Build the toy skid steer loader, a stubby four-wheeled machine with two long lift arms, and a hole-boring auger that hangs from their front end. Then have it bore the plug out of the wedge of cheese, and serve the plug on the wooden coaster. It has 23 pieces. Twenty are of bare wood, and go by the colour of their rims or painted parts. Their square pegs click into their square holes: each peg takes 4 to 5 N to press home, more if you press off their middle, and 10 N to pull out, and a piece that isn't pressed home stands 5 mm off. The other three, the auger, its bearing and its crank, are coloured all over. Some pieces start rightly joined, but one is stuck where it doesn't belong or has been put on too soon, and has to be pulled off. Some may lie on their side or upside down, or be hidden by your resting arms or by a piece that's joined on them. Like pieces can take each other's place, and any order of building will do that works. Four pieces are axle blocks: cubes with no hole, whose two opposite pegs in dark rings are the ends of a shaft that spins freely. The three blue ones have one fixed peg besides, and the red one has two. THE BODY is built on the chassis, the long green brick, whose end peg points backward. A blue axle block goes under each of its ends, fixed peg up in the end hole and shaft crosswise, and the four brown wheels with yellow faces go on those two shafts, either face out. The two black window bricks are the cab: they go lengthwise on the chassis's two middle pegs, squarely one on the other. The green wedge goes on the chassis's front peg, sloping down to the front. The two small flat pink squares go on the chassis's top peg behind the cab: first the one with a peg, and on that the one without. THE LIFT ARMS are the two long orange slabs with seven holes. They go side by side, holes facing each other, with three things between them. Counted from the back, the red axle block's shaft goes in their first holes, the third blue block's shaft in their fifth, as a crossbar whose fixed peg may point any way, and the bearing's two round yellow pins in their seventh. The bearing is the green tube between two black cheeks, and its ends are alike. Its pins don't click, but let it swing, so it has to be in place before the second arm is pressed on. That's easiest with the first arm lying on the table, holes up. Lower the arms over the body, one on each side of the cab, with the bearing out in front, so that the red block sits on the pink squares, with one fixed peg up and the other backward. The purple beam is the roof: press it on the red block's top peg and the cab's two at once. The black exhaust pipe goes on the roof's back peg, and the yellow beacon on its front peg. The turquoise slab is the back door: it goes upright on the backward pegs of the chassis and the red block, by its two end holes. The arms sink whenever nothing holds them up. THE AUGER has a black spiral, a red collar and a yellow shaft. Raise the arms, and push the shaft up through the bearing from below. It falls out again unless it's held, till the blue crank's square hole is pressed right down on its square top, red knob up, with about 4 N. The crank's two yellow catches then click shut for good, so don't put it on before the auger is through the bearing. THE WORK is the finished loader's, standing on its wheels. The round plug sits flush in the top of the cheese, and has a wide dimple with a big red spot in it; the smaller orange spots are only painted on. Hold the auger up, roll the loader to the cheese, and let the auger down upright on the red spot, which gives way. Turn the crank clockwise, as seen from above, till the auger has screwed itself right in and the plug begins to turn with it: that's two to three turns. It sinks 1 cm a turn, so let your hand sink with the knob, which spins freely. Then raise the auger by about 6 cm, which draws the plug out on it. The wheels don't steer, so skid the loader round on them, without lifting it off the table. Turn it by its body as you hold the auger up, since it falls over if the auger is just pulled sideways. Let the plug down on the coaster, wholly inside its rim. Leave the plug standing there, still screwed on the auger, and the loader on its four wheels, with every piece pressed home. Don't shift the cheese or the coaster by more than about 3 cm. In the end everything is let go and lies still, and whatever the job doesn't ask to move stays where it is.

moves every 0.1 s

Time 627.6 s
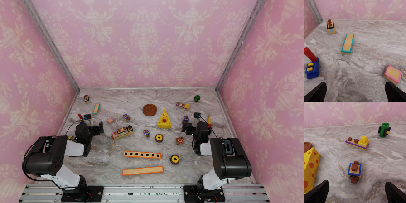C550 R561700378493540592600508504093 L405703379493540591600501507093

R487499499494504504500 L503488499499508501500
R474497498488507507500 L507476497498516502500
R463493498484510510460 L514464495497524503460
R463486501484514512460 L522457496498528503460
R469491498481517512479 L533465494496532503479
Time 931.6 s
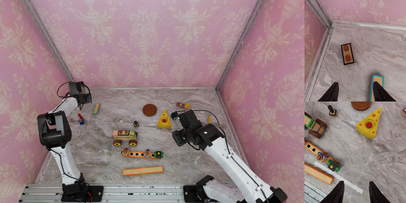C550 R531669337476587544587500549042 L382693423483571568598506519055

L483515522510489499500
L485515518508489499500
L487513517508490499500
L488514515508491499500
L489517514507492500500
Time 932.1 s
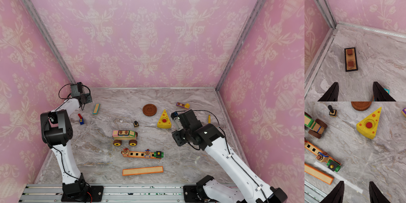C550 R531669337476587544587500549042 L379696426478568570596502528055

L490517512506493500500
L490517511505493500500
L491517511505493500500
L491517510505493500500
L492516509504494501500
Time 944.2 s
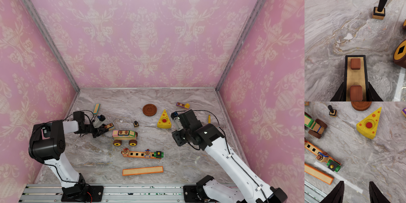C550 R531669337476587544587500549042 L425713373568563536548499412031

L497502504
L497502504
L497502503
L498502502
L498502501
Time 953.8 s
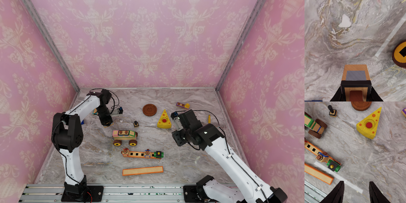C550 R531669337476587544587500549042 L428702375500600497542498409031

L514439487504513499490
L516442484503513499490
L518446481503512500490
L522450478503512500490
L524454475503512500490
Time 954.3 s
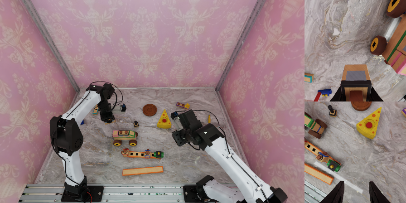C550 R531669337476587544587500549042 L436687371500600498528498404031

L527458473503512500490
L528461473503512499490
L529468472504511499490
L530473472504511499490
L520478480504507499490
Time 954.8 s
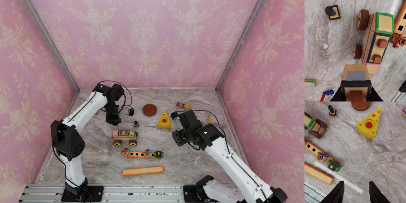C550 R531669337476587544587500549042 L449679361499600497512497401031

L517486482504506499490
L515492484504504499490
L516494484504504499490
L513492488505503498490
L509494493506502498490
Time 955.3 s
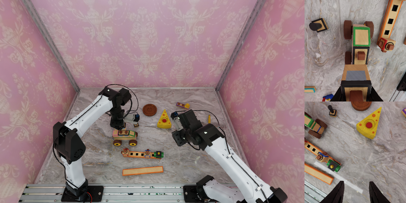C550 R531669337476587544587500549042 L455680354498600495504495400031

L505496496506502498490
L506497497506502498490
L507497498506503498490
L505495499506502497490
L504494499506502497490
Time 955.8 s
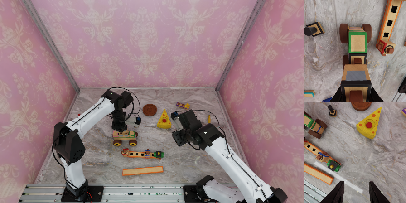C550 R531669337476587544587500549042 L456683353498600495502495400031

L504494498506502497490
L505494498506502497490
L505493498506502498490
L505491499506502498490
L503490500506501498490
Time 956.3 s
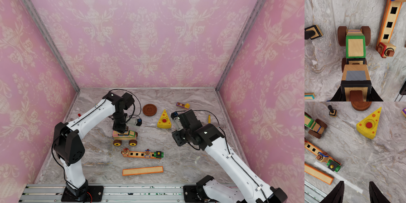C550 R531669337476587544587500549042 L458685352498600495500495400031

L501489500505501498490
L500489500505501498490
L500489500505501498490
L500489500505500498490
L500490500505500498490
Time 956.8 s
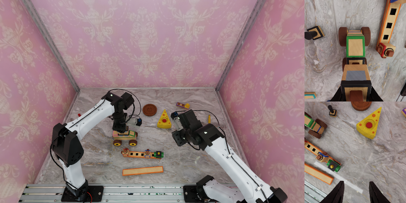C550 R531669337476587544587500549042 L458683352500600498500498400031

L500494501503500499490
L500498501
L500502502
L500502502
L500502502
L500502501
L500502501
L500502501
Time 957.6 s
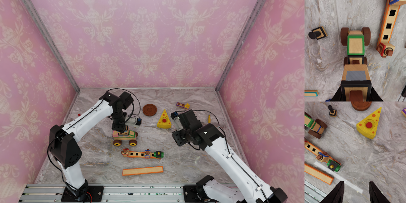C550 R531669337476587544587500549042 L458682352500600500499500400031

L500502501
L500502501
hold
L500505500
L499507500
L499509499500501500490
L499508498
L499505499
hold
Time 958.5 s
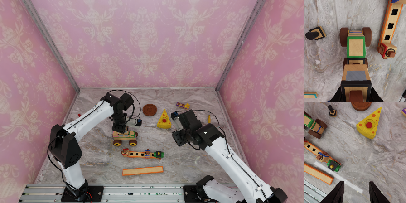C550 R531669337476587544587500549042 L458684352500600500499500400031

hold
L499501498
L498500498
L498500498
hold
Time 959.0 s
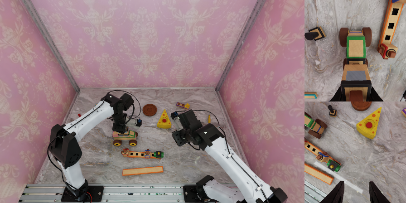C550 R531669337476587544587500549042 L458685352500600500499500400031

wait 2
L500498500
L500498500
L500498500
L500498500
L500498500
L500499500
L500501500
L500502500
L500503500
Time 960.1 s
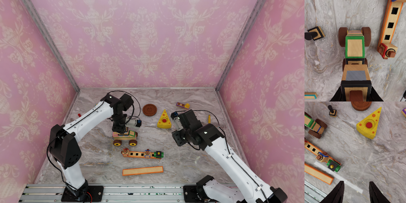C550 R531669337476587544587500549042 L457685352500600500499500400031

L500503501
L500504501
L500503500
L500502500
hold
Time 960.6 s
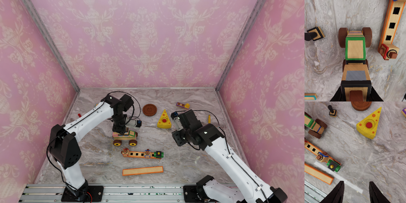C550 R531669337476587544587500549042 L458686352500600500499500400031

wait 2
L499505499498500501507
L499508499
L499511498497500502500
L498513498497500502500
L498512497497500502500
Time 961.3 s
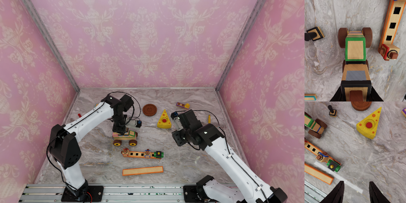C550 R531669337476587544587500549042 L457687352500600500499500400031

L498515497496500503500
L498517496495500504500
L497518496495500504500
L497519496495500504500
L497519496495500504500
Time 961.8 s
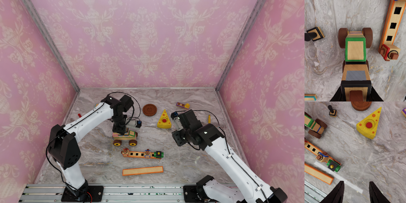C550 R531669337476587544587500549042 L457687352500600501499501400031

L497518496495500504500
L497517496495500504500
L497517496495500504500
L497517496495500504500
L497516496495500504500
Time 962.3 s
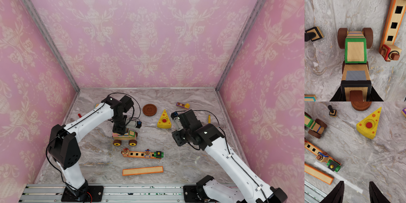C550 R531669337476587544587500549042 L457688352500600501499501400031

L498514496495500503500
L498514496495500503500
L498514496495500503500
L498514496495500503500
L498514496495500503500
L498514496495500503500
L498514496495500503500
L498514496495500503500
L498514496495500503500
L498514496495500503500
R490507494499494498500 L499507498497500502509
R480514488497488495500 L500500500500500500500
R472520483496484493515 L500500500500500500524
R470524482495482491515 L500501500500500500524
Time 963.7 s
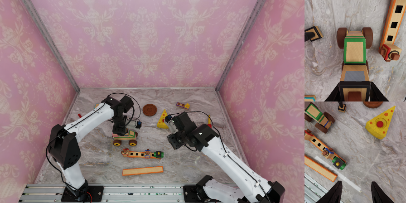C550 R524672333474589538581499559052 L457688351500600500499500400048

R472525482496483490508 L500499501500500500514
R472523483497483490500 L501498502
R472523483497482490500 L502497502
R472523484497482490500 L502497502
R472522485497482491500 L502485503
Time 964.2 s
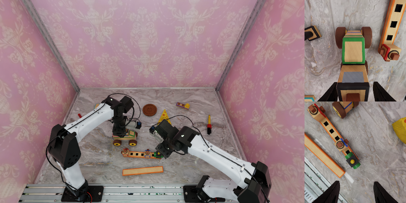C550 R512681325477594525563495577056 L457689351499600500499500400055

R471520484498482491500 L502472502
R470518485498482492500 L502461503
R469516485498481493500 L500458500
R468515486498481493500 L498463496
R468515485498481493500 L496468493497500502500
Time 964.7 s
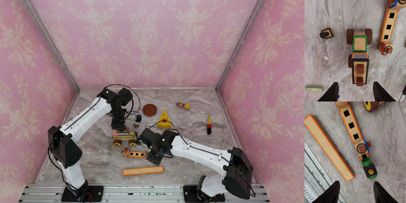C550 R501690318483597515542493590056 L458674354502600504499504400055

R468516484498481493500 L483481494496500495500
R469518484497480493500 L471491495496501487500
R471519484497480492500 L462502496497501480500
R471520482496480492500 L462502499500501474500
R472522481496480492500 L473504502504504470500
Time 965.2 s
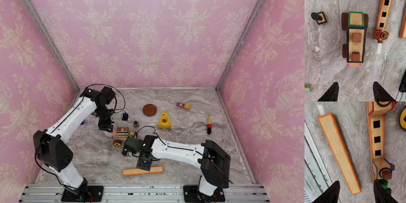C550 R488698312490599508519494598056 L443676352515599496504496400055

R473523480495479492500 L480507505506506469500
R478522483495481492500 L483511507506507468500
R483520485495483492500 L483511508506507468500
R492512489496489494500 L494502507507507475500
R497508490496491495500 L496501506508506476500
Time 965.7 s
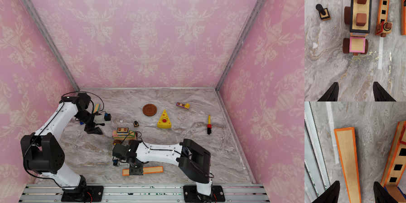C550 R479706308496600504500496600056 L430682353542591497503496400055

R500506491497493496500 L498502504506506478500
R500506491497494496500 L493506502504504478500
R502506491497495495500 L495503504503503483500
R502505492497496496500 L500503503503504484500
R502503493497497496500 L501501502502503485500
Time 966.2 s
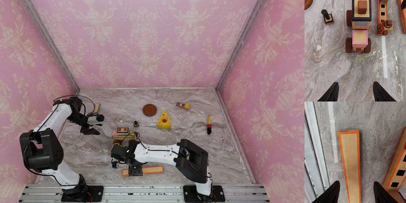C550 R478707308497600503496497600056 L425686355556583499499500400055

R503503493497497496500 L500501500502502485500
R503503493497497496500 L498501499500501486500
R505504493497497496500 L502499498500501487500
R505504493497498496500 L503498498500501488500
R505503493497498496500 L503497498499500488500
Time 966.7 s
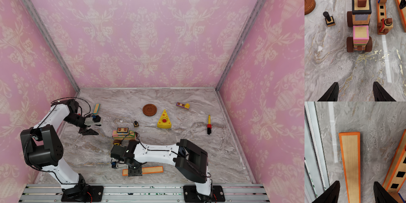C550 R478707307497600502494497600056 L422688356562578500497502400055

R505503494497498496500 L502498497499500488500
R504501496498499497500 L503498497498500489500
R503500498 L504496497498500489500
L506495496498499491500
L507493497498499491500
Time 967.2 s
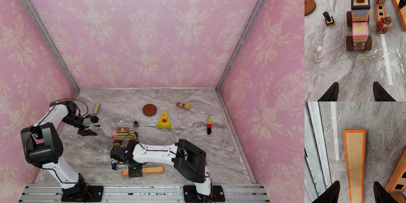C550 R479708306500600500493500600056 L421689356566576499496502400055

L507493497498499492500
L507493497498498492500
L507493497498498493500
L506494498498498494500
L505496498498499495500
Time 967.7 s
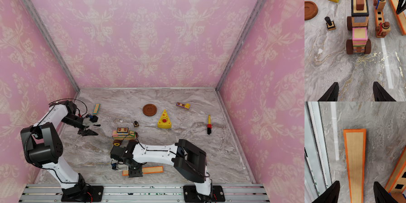C550 R479708306500600500493500600056 L422688355569572499497501400055

L503498498499499497500
hold
hold
hold
hold
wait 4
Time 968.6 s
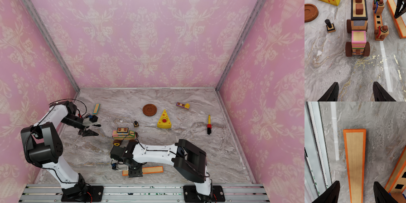C550 R479708306500600500493500600056 L423688354571570498498500400055

R499506500
R499511500
R500514500
R502515500
R504515499
R505515498
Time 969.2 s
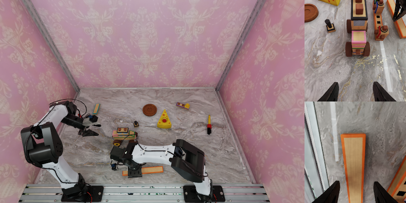C550 R477711306499600501493499600056 L423688354571570498498500400055

R505516499
R505516499
R506514499
R506510499
R506508499
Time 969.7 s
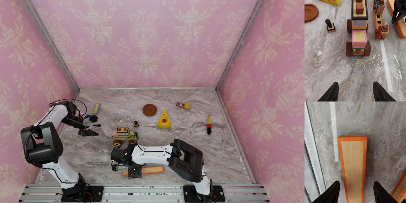C550 R477714306499600501493499600056 L423688355571570499498501400055

R506506499
R507506498
R507506498
R506505499
R503503499
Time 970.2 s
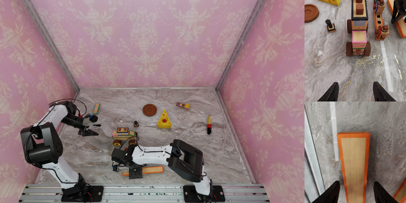C550 R478715306500600500493500600056 L423687355571570499498501400055

R502501500
hold
hold
hold
hold
R500500500500500500464
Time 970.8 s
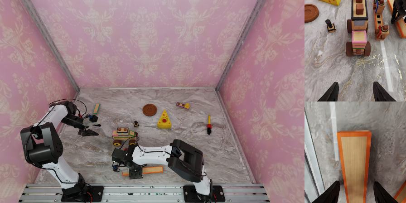C550 R479715306500600500493500600048 L423687355571571499498501400055

R500500500500500500464
R500500500500500500481
R500500501500500500491
R500500501500500500491
R500500501500500500491
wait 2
R500487501
R500475500
R498464503501501501490
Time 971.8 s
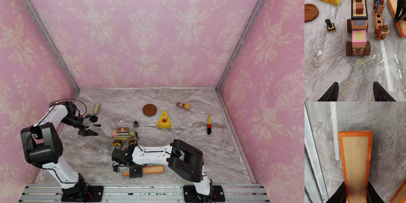C550 R479714306502600499493501600031 L423688355571571499498501400055

R497454505501503502490
R497450511501505503490
R499449514501506503490
R500452522501507502490
R502457527501507502490
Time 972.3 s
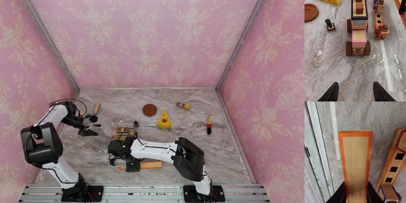C550 R477701310500600500497500600031 L423688355571571499498501400055

R502466529501506501490
R503477526500505500490
R503486522500503499490
R503493514
R502498511
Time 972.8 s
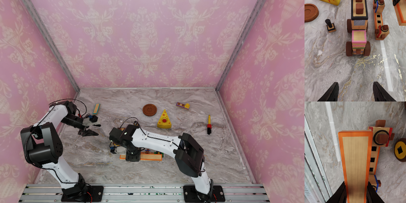C550 R477695319500600500505500600031 L423688355571571499498501400055

R500498510500500500490
R498498512
R497498513501501501490
R496496510
R495496510
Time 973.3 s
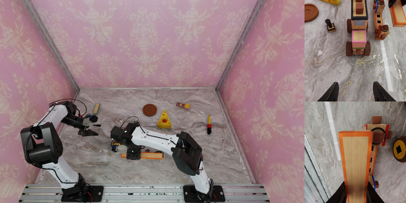C550 R478697321502600499506501600031 L423688355571571499498501400055

R495496511501501502490
R496496511
R496496510
R496495508
R495495506502500503490
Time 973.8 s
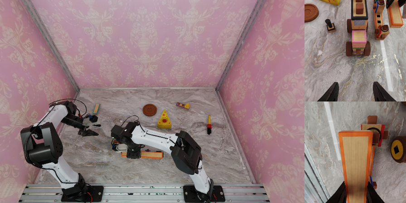C550 R478698323502600499507501600031 L423688355571571499498501400055

R495494506502500503490
R495494506
R497494505
R497494505
R497494505
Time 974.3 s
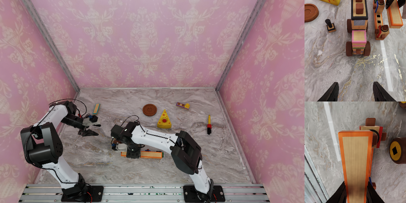C550 R477698324501600500507500600031 L423688355571571499498501400055

R497494504
R498496502
R500498501
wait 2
R501499504
R502500508
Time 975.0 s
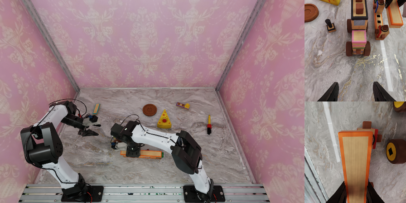C550 R477697325500600501507499600031 L423688355571571499498501400055

R502500510499500499490
R501501511
R501504509
R503507504
R504509500498500497490
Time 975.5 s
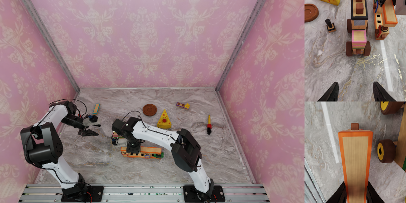C550 R477696329498600501507499600031 L423688355571571499498501400055

R502509498
R502509497
R502511497
R502510497
R503510497498500498490
R503510497498500497490
R503511496498500497490
R503510496498500497490
R503509497
R503507497
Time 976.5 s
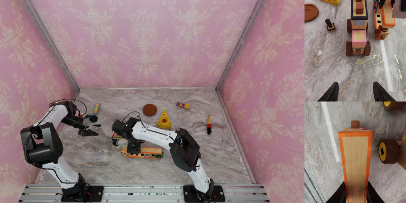C550 R477698329500600500507500600031 L423688355571571499498501400055

R502504498
R501501498
hold
hold
R498500499
R497501498
R497501498
R498501499
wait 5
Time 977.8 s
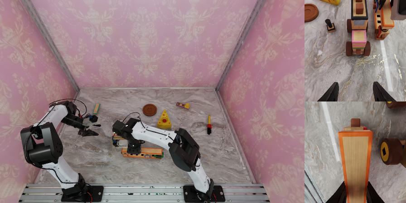C550 R477699329501600500508500600031 L423688355571571499498501400055

hold
R498500499500499500490
R497500498
R497499498
R497498499
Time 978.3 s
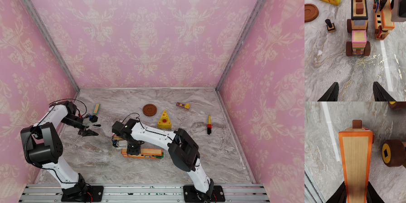C550 R477700328501600500507500600031 L423688355571571499498501400055

R498497501
R498497501
R498497501
R498497501
R498497501
R499498500
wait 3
R501499501
R502499501
R502499501
R503499502
R503499502
R504499502
R504499502
R504499502
R504500501
R504500501
